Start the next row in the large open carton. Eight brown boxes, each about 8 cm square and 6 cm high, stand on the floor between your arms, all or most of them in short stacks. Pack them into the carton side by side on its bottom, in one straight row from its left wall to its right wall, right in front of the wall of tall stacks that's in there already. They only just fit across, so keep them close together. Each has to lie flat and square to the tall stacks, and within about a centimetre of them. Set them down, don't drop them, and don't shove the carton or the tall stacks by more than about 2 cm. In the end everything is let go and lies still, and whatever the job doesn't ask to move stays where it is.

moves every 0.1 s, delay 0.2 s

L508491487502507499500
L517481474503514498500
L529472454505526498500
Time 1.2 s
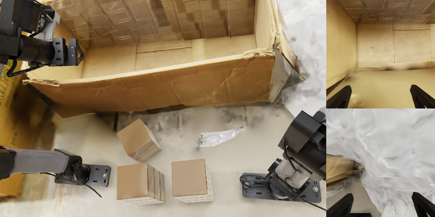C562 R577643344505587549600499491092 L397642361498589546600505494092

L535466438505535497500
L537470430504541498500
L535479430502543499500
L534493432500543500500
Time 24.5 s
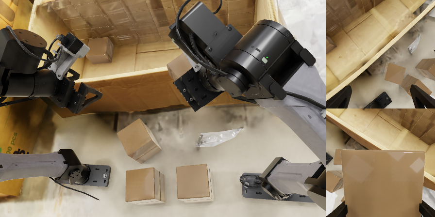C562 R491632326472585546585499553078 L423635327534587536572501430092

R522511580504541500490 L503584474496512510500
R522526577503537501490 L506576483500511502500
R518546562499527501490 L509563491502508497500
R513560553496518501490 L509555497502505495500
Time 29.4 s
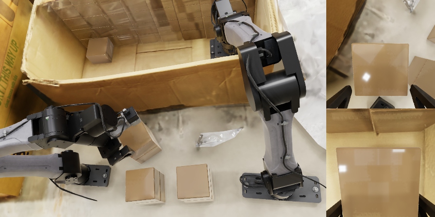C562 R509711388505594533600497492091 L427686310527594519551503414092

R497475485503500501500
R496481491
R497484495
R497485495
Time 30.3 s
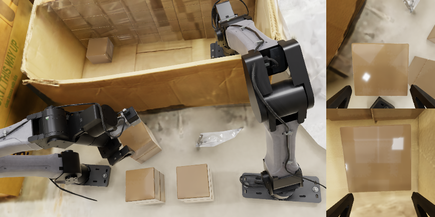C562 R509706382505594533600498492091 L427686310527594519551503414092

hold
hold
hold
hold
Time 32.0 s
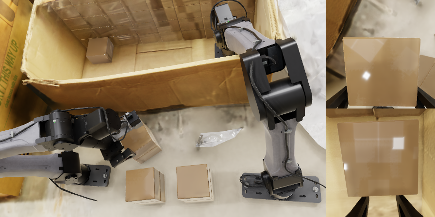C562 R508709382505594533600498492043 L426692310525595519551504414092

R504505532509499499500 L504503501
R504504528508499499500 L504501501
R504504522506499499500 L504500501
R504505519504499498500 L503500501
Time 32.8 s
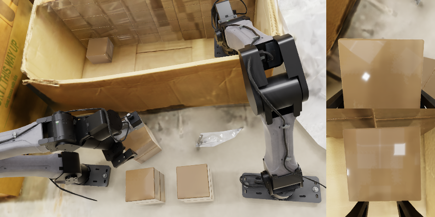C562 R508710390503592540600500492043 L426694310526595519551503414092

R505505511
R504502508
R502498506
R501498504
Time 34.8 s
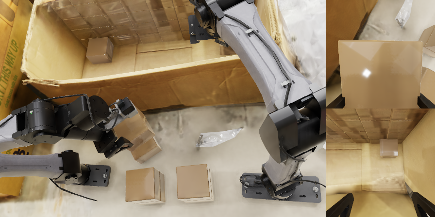C562 R499652370502585553600500496091 L431670311535591522551501414078

R493479400493467494500 L479420502503490498490
R493497397488460492500 L473431524506481496490
R490509396485455491500 L466444545508473496490
R487521396485451492500 L457469567506464501490
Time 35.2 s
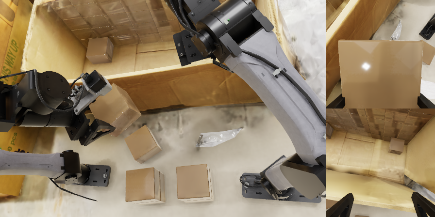C562 R493636346490581558598497521091 L431639312543585529557499418078

R488529397485450492500 L456485577504462505490
R492540402486450491500 L459496580501464506490
R493546409487451490500 L464500581500466505490
R495557417489451490500 L468508580498469503490
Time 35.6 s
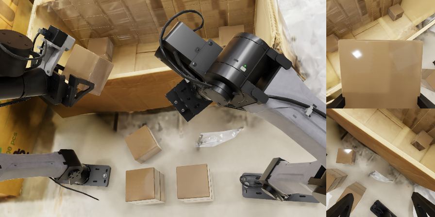C562 R486639318471586542576494565091 L418628335530581550586500448078

R494562424491452492500 L471514580498471501490
R493567433492455496500 L477531571497478500490
R490567439493458499500 L483547563496484499490
R491563455494469501500 L490565551494492498490
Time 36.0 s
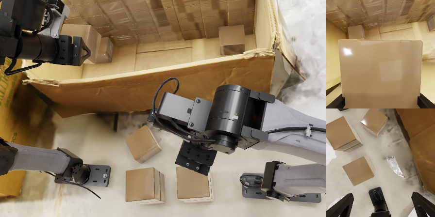C562 R483658294469593518533493594091 L407635360505587549598505482078

R492558467494478503500 L496576545491497497490
R494543479495488505500 L502577546492500496490
R496532484495492506500 L506574550494502496490
R497515487495495506500 L508564549498503496490
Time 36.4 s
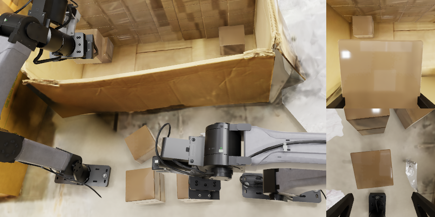C562 R481679284471595507503494600091 L401658373495593538600507494078

R500508488494496504500 L508555547500503496490
R503503488494497503500 L507539539502503496490
R507504488494497501500 L506528532503503496490
R509505488494497500500 L505516521503502497490
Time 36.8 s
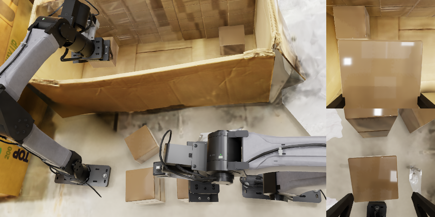C562 R478684283466594506500493600091 L402680385496595530600506494078

R510506488494497499500 L504509513502502497490
R509505490495497499500 L504506508
R506503493497498499500 L503506506
R504502496 L502507504
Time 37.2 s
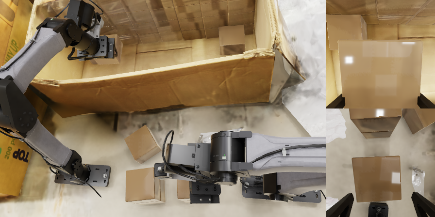C562 R479685281464593503499496600091 L403684390497594534600505494078

R503502498 L502507503
R503501499 L501506503
R503501500 L501504502
R503501500 L501501502
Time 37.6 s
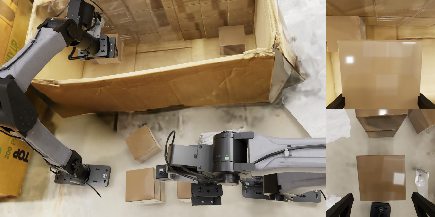C562 R479685280464593501498499600091 L403685391499594533600504493078

R502501501
R502501501
hold
hold
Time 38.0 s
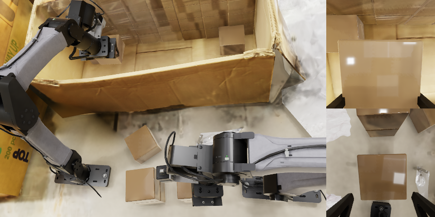C562 R480685280465594500497499600091 L403686391500595532600503492078

hold
hold
hold
L500498501
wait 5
R502504501500499500500 L499508506
R504509502500497500500 L498518512
R503511501500497500500 L498533517
R499510500 L498543518
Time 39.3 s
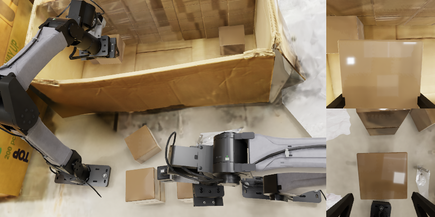C562 R481686280466594500497498600091 L404686392500595533600503492078

R494509499499498502500 L500545516
R492509499499499504500 L500546511
R491509499499499504500 L500536507
R490510499499499504500 L500528505
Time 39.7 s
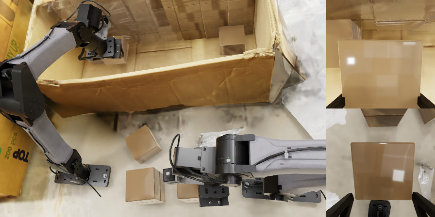C562 R484691280469595500495498600091 L403697398499595533600503493078

R489508499499499505500 L490517502
R490508499499500505500 L480511499
R490506499499500505500 L471510496
R490503499499500505500 L469509494
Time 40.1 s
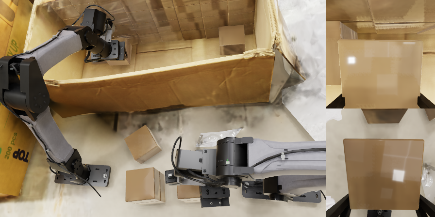C562 R484695280469595500494498600091 L402704402500594534600503493078

R490500499499500505500 L471508493498502501490
R490498499499500504500 L473507492498503500490
R491497499499500504500 L483506492498503500490
R491497499499500504500 L493504492498503500490
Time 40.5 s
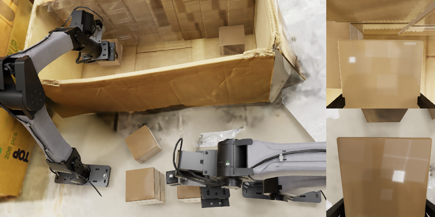C562 R484697280469595500494498600091 L392705403499594534600503494078

R492497499499500503500 L508504491498503500490
R492497499499500503500 L518505491498503499490
R493498499 L516507491
R495498499 L512510491
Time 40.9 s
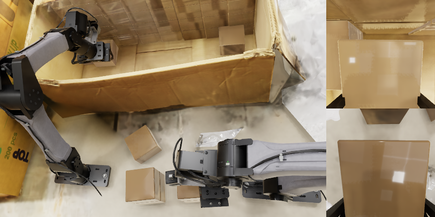C562 R483697280467595500494498600091 L388705403498594534600504494078

R497499499 L507510492
R498499499 L503511491
L503510491498500500515
L504510490498500500515
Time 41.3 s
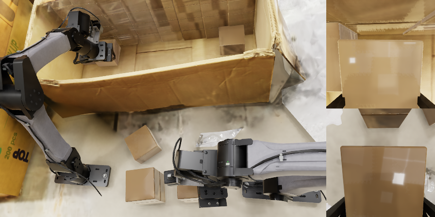C562 R482697280465594500494498600091 L390705403499594534600504492078

L504510490497500500512
L503510489497500500500
L503509489497500500500
L503508490
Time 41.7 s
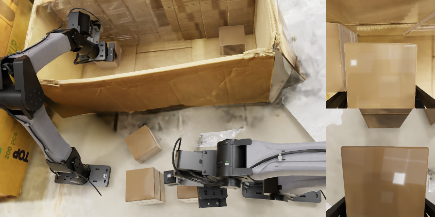C562 R482697280466594500494498600091 L390706403499594535600504492092

L503503495
L503499498
L501492496
L500485493
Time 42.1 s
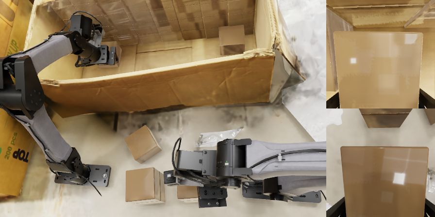C562 R482697280466594500494498600091 L391708401499595532600504492092

L499480486
L498475479
L498477474
L498484473
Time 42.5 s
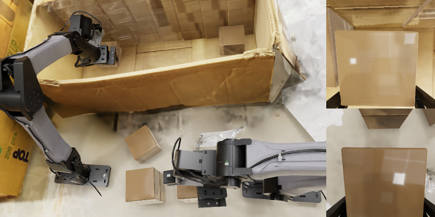C562 R481696280466594500494498600091 L391706400499594534600503492092

L499492479497500500500
L499497484496499500500
L499497489496499500500
L499497490497500500500
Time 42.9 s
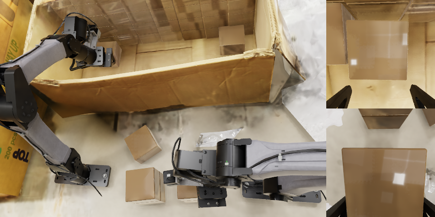C562 R481696280465594500494498600091 L391702395500594535600503492092

L499497490497500500500
L499496491
L499496492
L499496495
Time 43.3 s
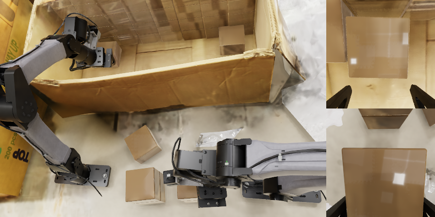C562 R481696280465594500494498600091 L391702394500594534600503493092

L499498497
hold
hold
hold
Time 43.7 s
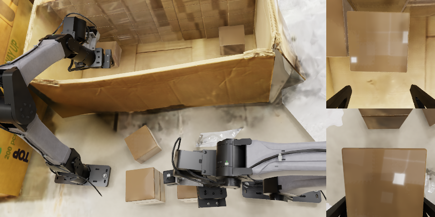C562 R481696280465594500494498600091 L390701393499595533600503493092

hold
R501500500500500500473 L500505502500500500460
R501500500500500500473 L500511502500500500460
R501500500500500500486 L499516503500500500470
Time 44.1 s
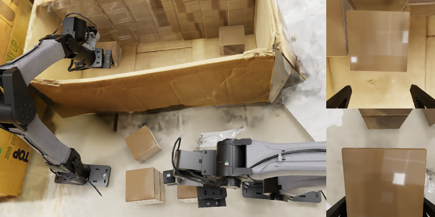C562 R481696280465594500494498600085 L390701393499595532600503493082

R501501500500500500487 L499521505501500500490
R501501500500500500487 L499520510502500500495
R501501500500500500487 L500520512
L501517518504501500500
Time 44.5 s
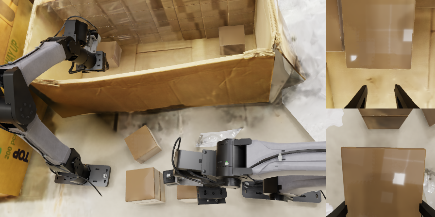C562 R481696280465594500494498600078 L390704391499595530600503493043

L502515522505501500500
L502512526506501500500
L502510529507501500500
L503507531508501500500
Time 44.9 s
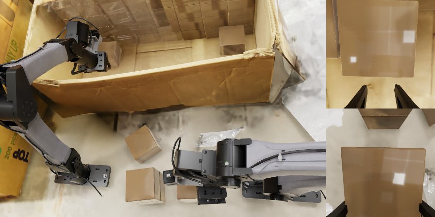C562 R481696280465594500494498600078 L390706393499595532600503493043

L503504533509501500500
L503501532509500500500
L502500530508500500500
L502500525507500500500
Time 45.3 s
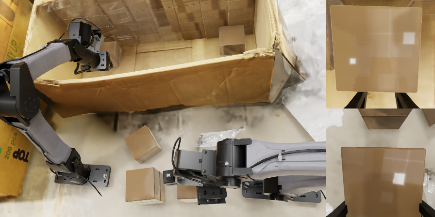C562 R481696280465594500494498600078 L391708396500594535600503493043

L501501522506500500500
L501501520505500500500
L501502520505500500500
L501502519505500500500
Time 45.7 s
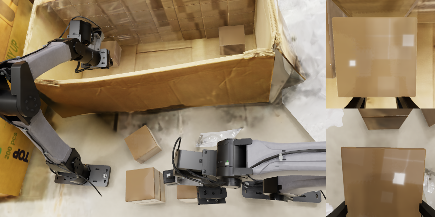C562 R481696280465594500494498600078 L391708398500593537600503493043

L501502519505500500500
L500501516504500500500
L500499512503500501500
L500498507
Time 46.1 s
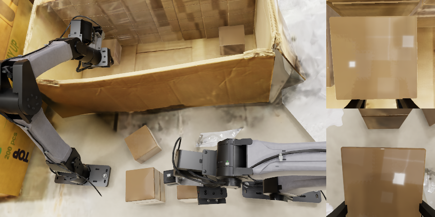C562 R481696280465594500494498600078 L392709400500592538600503493043

L500499503
hold
L499501499
L499501499
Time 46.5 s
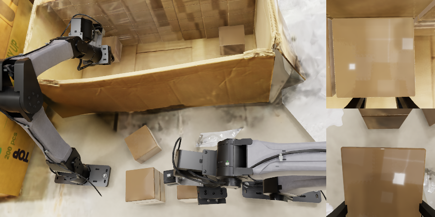C562 R481696280465594500494498600078 L392708403501591541600502493043

L499501499
L499501499
L499501499
L499501499
L498500499
L499500499
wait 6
R500480500 L499483488497500500500
R500460500 L499465478495500500500
R499432506500504501490 L498441465494500500500
R497413512500509502490 L498419455496500500500
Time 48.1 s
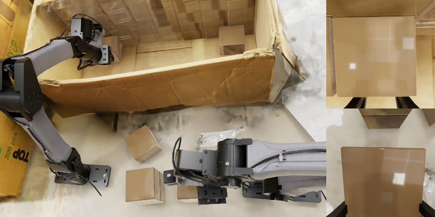C562 R482695280466594500494498600078 L392708402500592539600503493043

R502413525500519500490 L498408450498500499540
R509421534500528498490 L499411444498500499540
R513428542500535499490 L503420441498501500530
R514429546501539503490 L506425440499501500510
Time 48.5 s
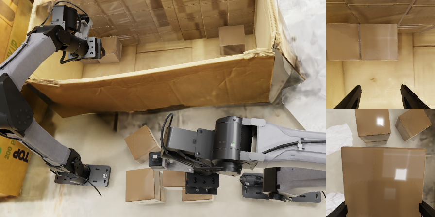C562 R478668285459591504505498600078 L391684395500591541600503493072

R513432554503543506490 L512426442503501500505
R512435560505545508490 L513423445507500499500
R511448568506547506490 L518430439508503499500
R510459575507548504490 L521437433507507500500
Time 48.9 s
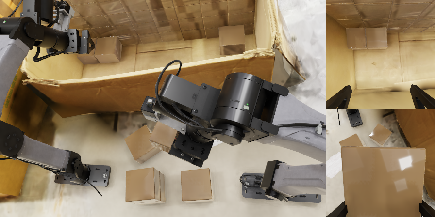C562 R479644299457588520543501590078 L393657382501588547600503491092

R509475581507549501490 L526459421501515501500
R509484585507549501490 L529476414496521502500
R509490587508550501490 L529494409493525503500
R509490590509550502490 L529503407492528504500
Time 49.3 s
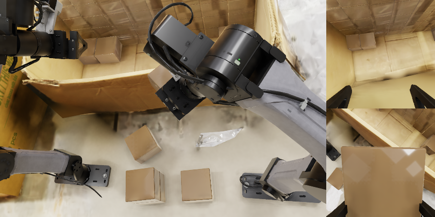C562 R480633322468585541580501560078 L403636363510582556597504477092

R507503589507547500490 L527507408493529503500
R508517587503543499490 L525511410494529502500
R508541572498532498490 L522522414493528502500
R506556558496523499490 L520529419493527503500
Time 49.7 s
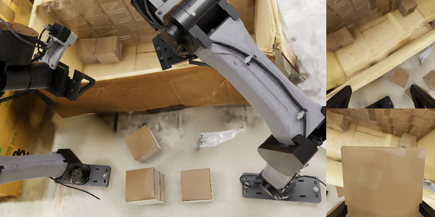C562 R482636349492586551598499518078 L417633334528584546582504443092

R504565546495513500490 L516541426492526508500
R498570543494507502490 L515548433492526511500
R492571548495504504490 L514556439494526513500
R489572551497501504490 L517560442496528513500
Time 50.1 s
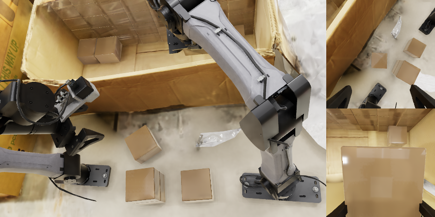C562 R487656364507591541600494495078 L426641304539588526551502414092

R489561550500499504490 L520563447497527507500
R490552547502498504490 L522565450496526503500
R491535540504498503490 L519562462495519499500
R492525533504498502490 L516555472495513496500
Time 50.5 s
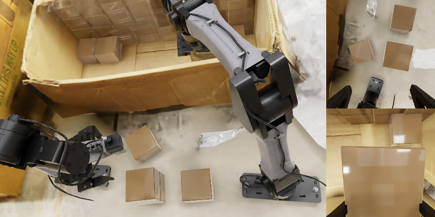C562 R487680375507595531599496491078 L428661286529595514521508402092

R493514523504498501490 L513542483495507494500
R494508515503498500490 L510532488495505494500
R496503511 L508516491496503494500
R497503509 L505506493496503495500
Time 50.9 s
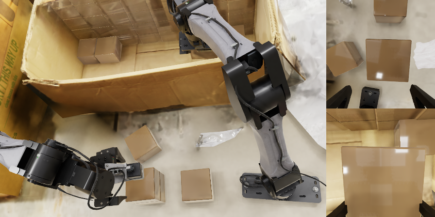C562 R486687382504595532600498492078 L431680280527596510508507401092

R497503508 L503502494496502496500
R498503508 L499502495497502497500
R498502507 L497503496497502498500
R498500506 L496503496497502499500
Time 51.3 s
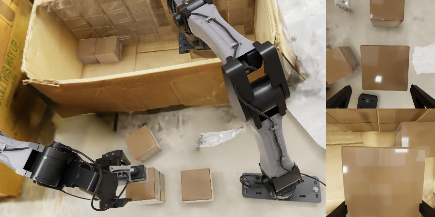C562 R486688383504594533600498492078 L433682279531595508508506400092

R499496505 L496503496
R499495505 L498502497
R500496503 L499502498
R501498502
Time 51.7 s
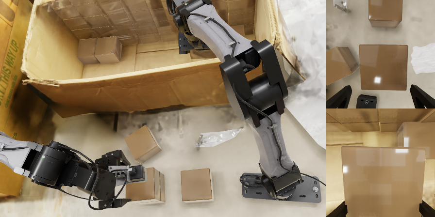C562 R485689384504594533600498493078 L432682278532594506507504400092

hold
hold
hold
hold
hold
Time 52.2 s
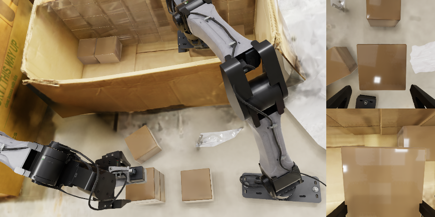C562 R485688385504594534600499493078 L432682278532594505506503400092

hold
hold
R500510504 L501504499
R499520509 L503507497
